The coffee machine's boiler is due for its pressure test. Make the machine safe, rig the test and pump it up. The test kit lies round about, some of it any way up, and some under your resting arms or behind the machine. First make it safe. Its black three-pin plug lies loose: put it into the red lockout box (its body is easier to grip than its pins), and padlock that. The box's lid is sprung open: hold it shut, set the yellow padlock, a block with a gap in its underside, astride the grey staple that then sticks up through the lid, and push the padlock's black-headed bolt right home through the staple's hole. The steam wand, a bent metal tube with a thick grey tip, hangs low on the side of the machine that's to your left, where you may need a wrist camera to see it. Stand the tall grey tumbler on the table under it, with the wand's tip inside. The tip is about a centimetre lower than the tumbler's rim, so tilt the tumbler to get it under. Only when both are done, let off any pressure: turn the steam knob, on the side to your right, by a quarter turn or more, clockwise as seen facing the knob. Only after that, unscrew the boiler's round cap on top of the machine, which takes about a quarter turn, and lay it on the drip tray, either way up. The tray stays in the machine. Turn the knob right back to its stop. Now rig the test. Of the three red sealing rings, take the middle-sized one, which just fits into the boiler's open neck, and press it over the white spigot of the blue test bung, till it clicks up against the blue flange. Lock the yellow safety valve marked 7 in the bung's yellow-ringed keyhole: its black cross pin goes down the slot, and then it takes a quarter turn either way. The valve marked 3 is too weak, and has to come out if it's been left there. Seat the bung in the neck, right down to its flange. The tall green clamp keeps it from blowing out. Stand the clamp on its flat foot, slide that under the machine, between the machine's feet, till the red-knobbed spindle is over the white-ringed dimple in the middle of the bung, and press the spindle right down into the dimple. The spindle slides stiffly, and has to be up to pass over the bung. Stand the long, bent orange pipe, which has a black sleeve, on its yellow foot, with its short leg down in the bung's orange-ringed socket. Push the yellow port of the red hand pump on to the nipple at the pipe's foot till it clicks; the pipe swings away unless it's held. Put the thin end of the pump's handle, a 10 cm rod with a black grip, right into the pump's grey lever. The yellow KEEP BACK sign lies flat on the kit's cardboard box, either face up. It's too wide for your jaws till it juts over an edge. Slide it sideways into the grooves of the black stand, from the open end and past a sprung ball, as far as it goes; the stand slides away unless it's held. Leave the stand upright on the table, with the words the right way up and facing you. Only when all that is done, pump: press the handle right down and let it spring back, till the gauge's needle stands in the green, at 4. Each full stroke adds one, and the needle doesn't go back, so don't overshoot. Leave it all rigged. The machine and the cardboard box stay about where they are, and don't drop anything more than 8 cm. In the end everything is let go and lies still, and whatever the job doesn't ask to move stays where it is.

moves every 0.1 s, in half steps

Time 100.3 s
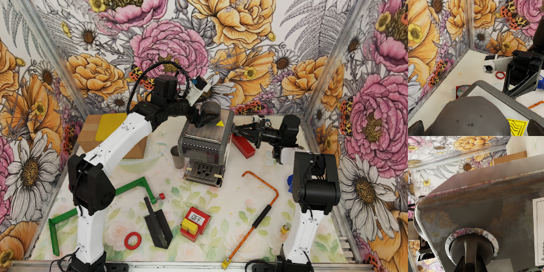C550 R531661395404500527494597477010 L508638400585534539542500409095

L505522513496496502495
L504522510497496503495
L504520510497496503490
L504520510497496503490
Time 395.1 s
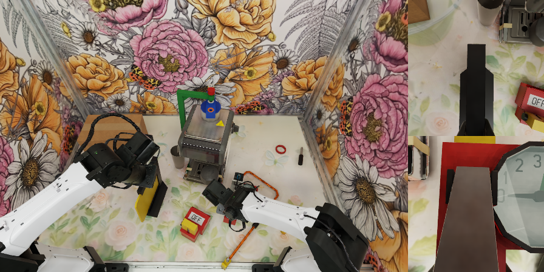C550 R527704335512589543597500474044 L456658342506589544599501483015

R473508491510492498490 L447474518516456498490
R492494509516500498490 L442474520516452501490
R503484523520504500490 L440476520516448501490
R508484524521504498490 L437476520516446501490
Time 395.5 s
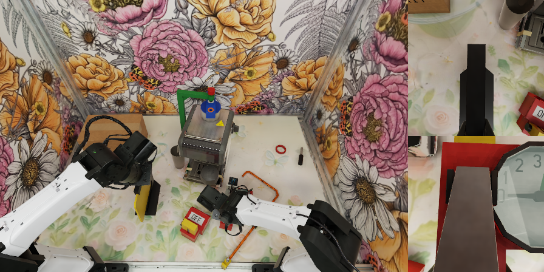C550 R524706332510591541597500477044 L450659342498589545600501503015

R508484524520502497490 L435480518514444503490
R508484524520502497490 L435482518513444504490
R509482522520502497490 L435484518513444504490
R508482521518502495490 L435486518513446507490
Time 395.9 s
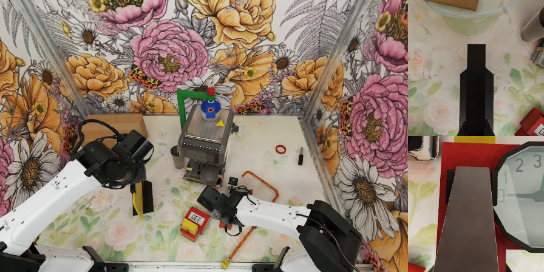C550 R524706333510590543597501477044 L443659343488589544596500526015

R509482517515502495490 L437488520513446507490
R506484514511502497490 L437488517511446508490
R504490510507502498490 L437490517510446510490
R503494506 L435490515510446510490
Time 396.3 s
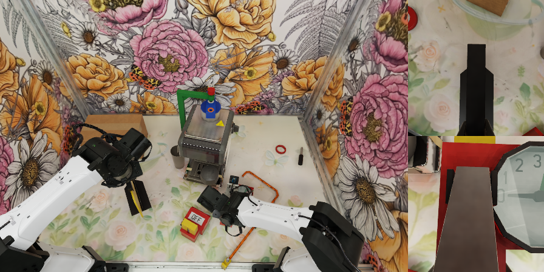C550 R524704335511587548597501476044 L437661344477589539588501548015

L435488515510446510490
L435486515513446510490
L435484515512448511490
L435484513512448511490
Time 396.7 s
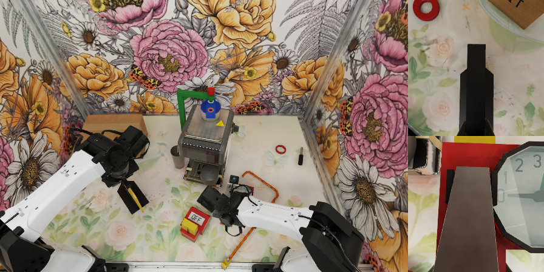C550 R525704335512587548597500476044 L430664346468589532573501568014

L434484511510448513490
L435484513510448513490
L435484513510450513490
L435482513510450513490
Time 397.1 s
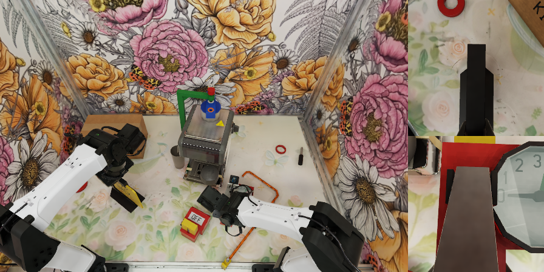C550 R525704335512587548597500476044 L424667346461589523555503584014

L435480510510450513490
L435480510510452513490
L435482507509452514490
L435484504507452515490
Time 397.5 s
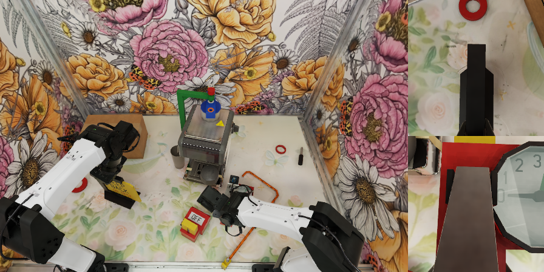C550 R525704335512587548597500476044 L417669347457589513533502594014

L435486504506452517490
L435486504505452515490
L434486503505452515490
L435484501505454515490
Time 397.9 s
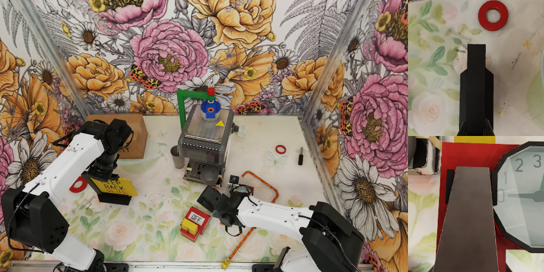C550 R525704335512587548597500476044 L410672349454589503510502599014

L449478498503468514490
L453478497502470516490
L456478497500472514490
L453480497500472514490
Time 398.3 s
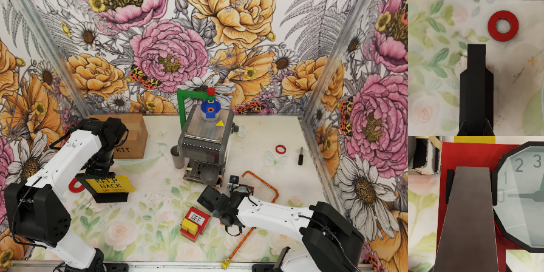C550 R525704335512587548597500476044 L406674349454589497495501600014

L459478494497478514490
L464478491497482514490
L466476492499482513490
L463478492497482511490
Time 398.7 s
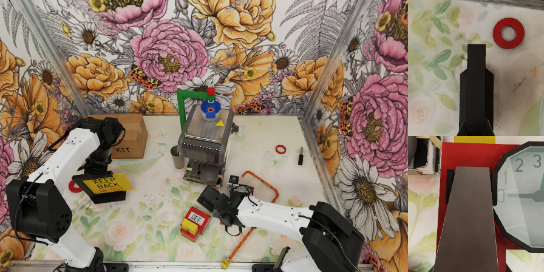C550 R524704335511587548597501476044 L403675350454588493485501599014

L462478494496480513490
L463480492495480511490
L470478491495486511490
L476476488495492511490
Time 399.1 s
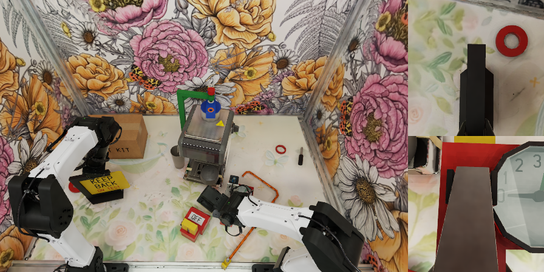C550 R524704335511587548597501476044 L400676350454588489477501597014

L481472488496496510490
L481472488496498510490
L481472488496498510490
L481472488495498511490
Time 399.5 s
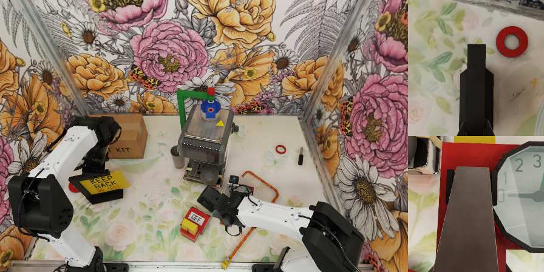C550 R524704335511587548597501476044 L400675350454588489476500597014

L483474489496498510490
L484482488495498509490
L487490490495500509490
L491496492494500506490
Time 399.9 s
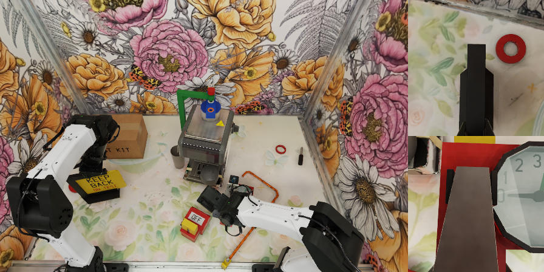C550 R524704335511587548597501476044 L399673349451586488475500597014

L496498493
L500498494
L500500494
L500500494
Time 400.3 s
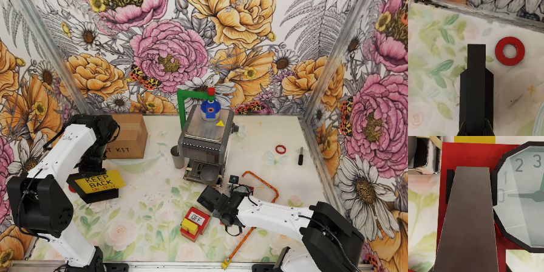C550 R524704335511587548597501476044 L398672350450586488475500597014

L501500493
L501500493
L501500493
L501500493
L501500493
L501500493
R503518500 L500516492
R504532498 L501528490
R506540497 L501538490
R508546494 L503538497
R510546496 L503534508506500497490
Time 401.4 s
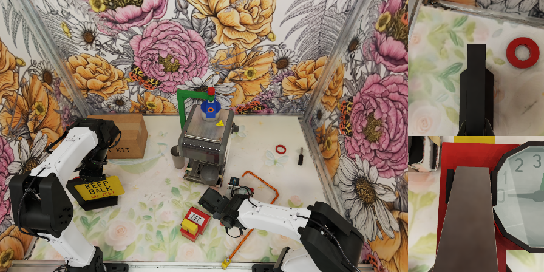C550 R525707335510587549597502476044 L398676346450584481475507597014

R507544496 L503530517511500497490
R506540497 L503530523514500497490
R506536497 L503530528517500497490
R506536497 L505530532518500495490
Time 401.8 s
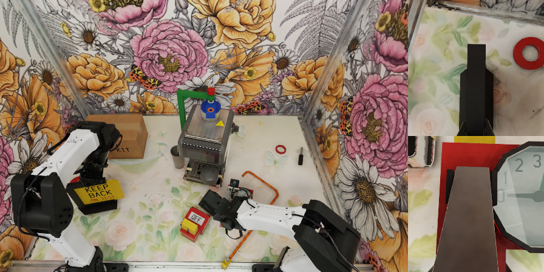C550 R525710335510586549597502476044 L398678344450584479475510596014

R507538496 L504532534520500497490
R508536494 L505530532520500497490
R508530494 L505526532518500495490
R507526496 L504520534520500497490
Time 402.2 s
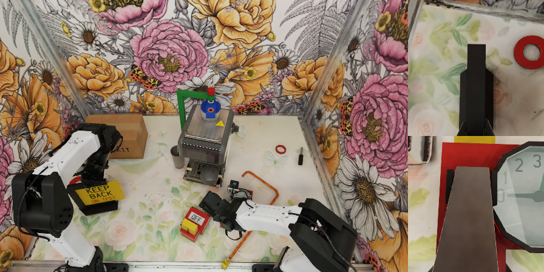C550 R525712335510586549597503476044 L398680344450584479475510596014

R507522496 L505518532520500497490
R508524494 L503516531518500495490
R510522493497500494490 L503516531518500495490
R511522494497500494490 L505512530517498497490
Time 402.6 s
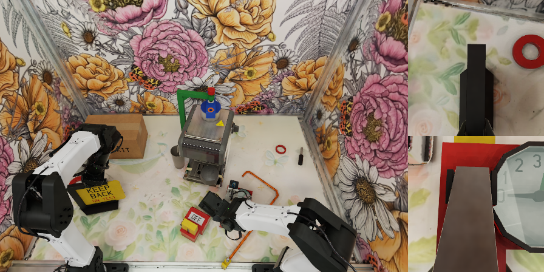C550 R525713335510586549597502476044 L398681344450584480475509597014

R511518494 L503512528517498497490
R507512496 L503510528517498497490
R501504499 L503510528517500497490
R501504499 L505510530514498497490
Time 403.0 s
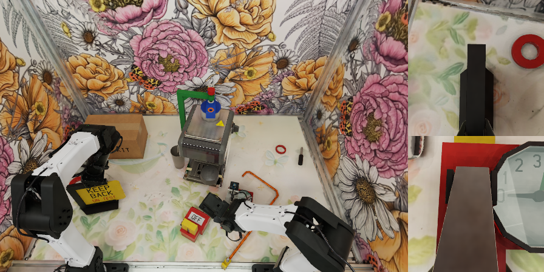C550 R525714334511587549597501476044 L398681345450584481476507597014

R501504499 L505510527514498497490
R501504499 L505508524511498497490
R503504497 L506508520510498498490
R503502497 L506506517508498497490
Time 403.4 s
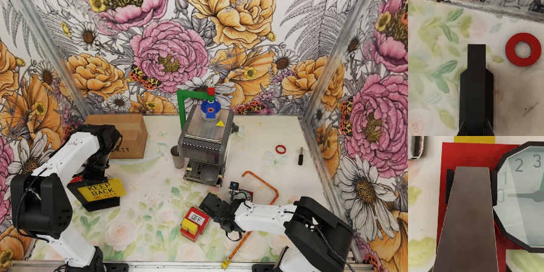C550 R526714335511586549597501476044 L398682348450586486476502597015

R501502496 L505506513
R501502496 L503502494
R501502496 L503500494
R503502497 L503500494
R503502497 L503500494
R503502497 L501500493
L503500494
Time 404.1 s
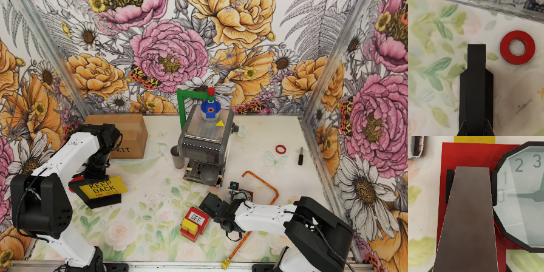C550 R526715334511586549597500477044 L398682349451586487475500597015

L503500494
L503500494
L503500494
L501500493
L501500493
R500502497499500501523 L501500493496500499526
R500502497499500501523 L503500494497500500526
R500502497499500501521 L500500494497500500521
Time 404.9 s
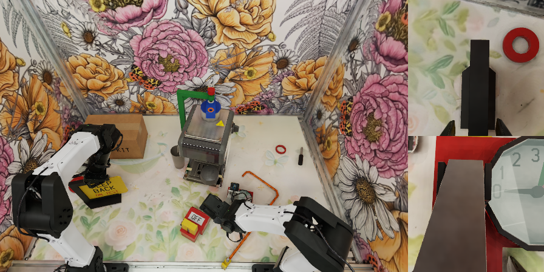C550 R526716334512587548597500477066 L399683348452587486474502597039

R494496503 L494496497
R494494506 L494494497
R494492506 L494494500
R494492506 L494494500
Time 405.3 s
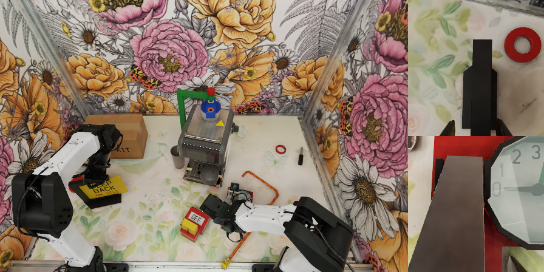C550 R526716333512587548597500477066 L399683348453587485474503597039

R494494506 L494494500
R496494504 L496496502
R496494504 L496496502
R496494504 L496496502
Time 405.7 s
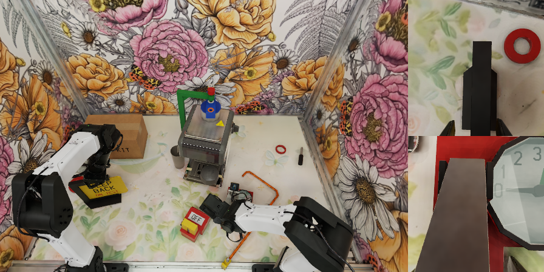C550 R526715334511587548597500477066 L398683348452586485474502597039

R497496503 L499496501
hold
hold
hold
R500482489 L509470503
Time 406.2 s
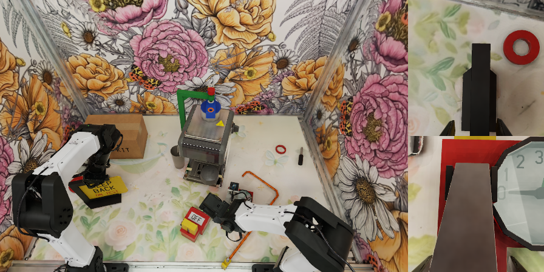C550 R525715334511587548597501477066 L398683348451586485474502597039

R498462479 L516442504
R497446469 L523430508501512501500
R499442463 L531438505499522504500
R520450459493504493500 L537456499495536509500
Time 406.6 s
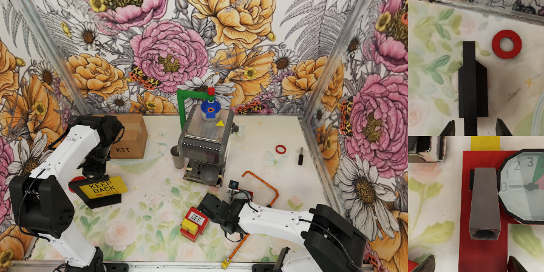C550 R523706331507586550597506477066 L402673351449586491481499598039

R539456457489510492500 L538462503496544510500
R557466458484514493482 L536460509500550511500
R564474459479514496482 L536460515503552511500
R569488463473516499490 L534460519504552510500
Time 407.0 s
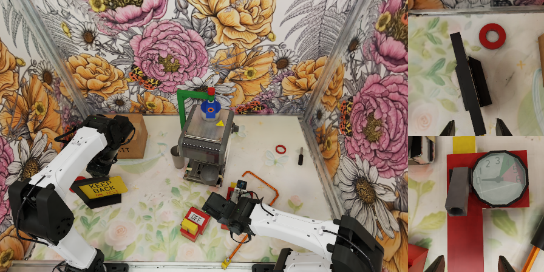C550 R528698327508588546595507470049 L408667351445583504506500600039

R570496470469518501500 L536462523504552510500
R570504476466520504500 L537462530507554510500
R570508479462520508500 L540462533509554508500
R570512482459520511500 L542460535511554508500
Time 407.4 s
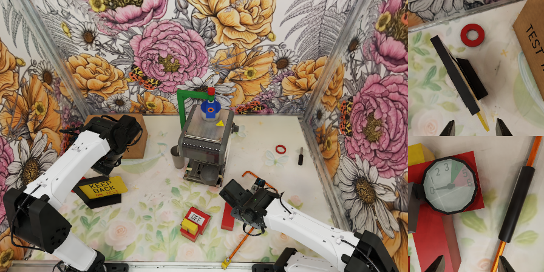C550 R541697327510594533588507453049 L414662353444581519533501595039

R569516483456520514500 L542460535511554508500
R559520485456514514500 L543460536511556508500
R546520489461510515500 L545460537510556510500
R531524494464504515500 L545462537510554510500
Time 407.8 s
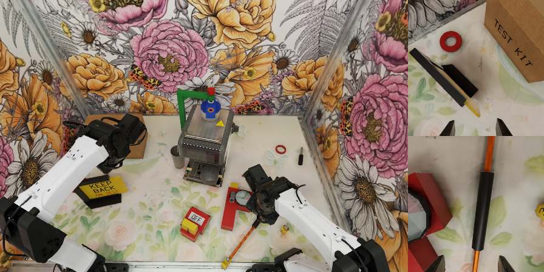C550 R552699327508599515578503438049 L420657356448578536557500582039

R520524497471502513500 L543464536509550508500
R508520497476498510500 L536470532509540505500
R503518500482496510500 L530474529510532504500
R500518503483496509500 L527476526510526501500
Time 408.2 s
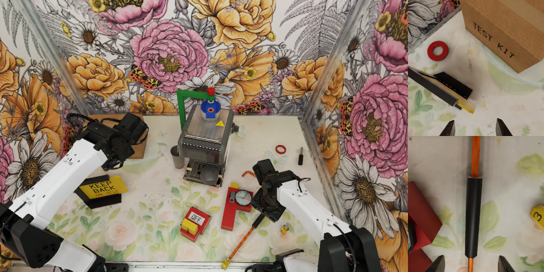C550 R556702328504600505576500435049 L424654358453576545572504570039

R502518504486498509500 L526476525511522500500
R499518504487498507500 L525478524513520498500
R499518507490498507500 L525478524513518498500
R499518510490500507500 L525480524511518497500
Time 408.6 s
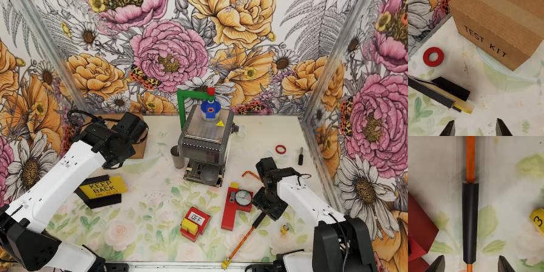C550 R557704329502600501574499433049 L426652359456575549578505563039

R499516510492500506500 L523482522511516497500
R497512506493498504500 L522486521510512496500
R494508503494496506500 L519486518511508494500
R494506500496496504500 L517490517511506494500
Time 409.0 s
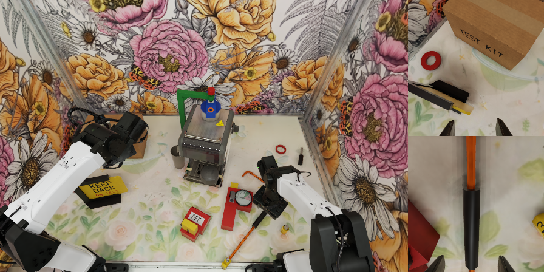C550 R557705331501600499573499432049 L426651360457574551580506559039

R494506497496496504500 L516490515510504493500
R494508497494496503500 L516490515510504493500
R494508497494496503500 L514492514508504494500
R494506497494496503500 L513492512508502494500
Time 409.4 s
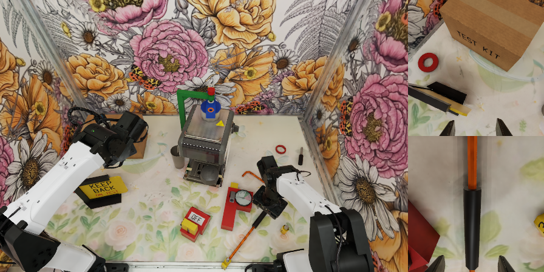C550 R557706331501600498574498432049 L427650361458573554581504558039

R497504497 L511494508506502494500
L506498506
L503500503
hold
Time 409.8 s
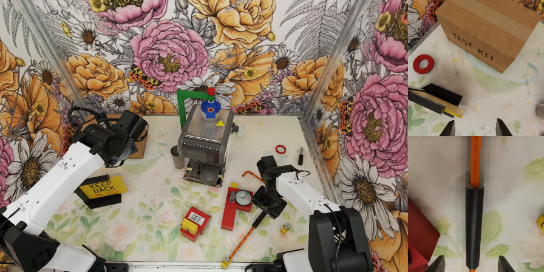C550 R556706330499600497575499433049 L428650362460573556582501558039

hold
hold
hold
hold
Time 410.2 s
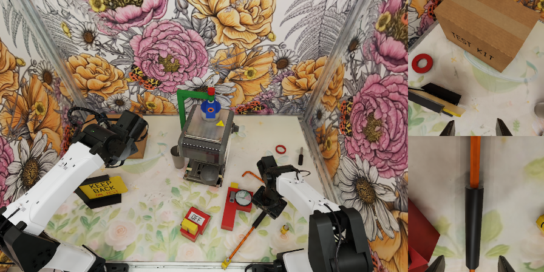C550 R556706330499600497575498433049 L429650362461573556582500558039

hold
R501518499500500500494
R501532499500500500494
R500540497
R500542494
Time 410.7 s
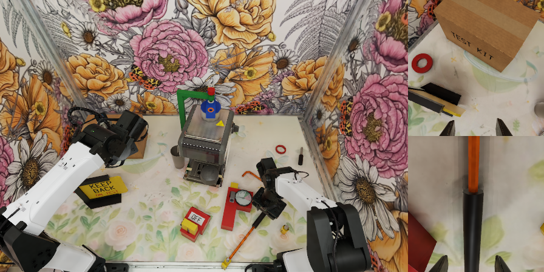C550 R557710330500600496574498433043 L429650362461573555582500558039

R500536497
R499530499
R499528499499500501500
R499526499
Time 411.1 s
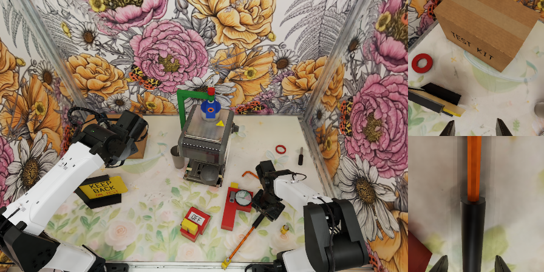C550 R557713331499600496574498433043 L429650362461573555582500557039

R498526496
R501522493
R501520493
R501516493
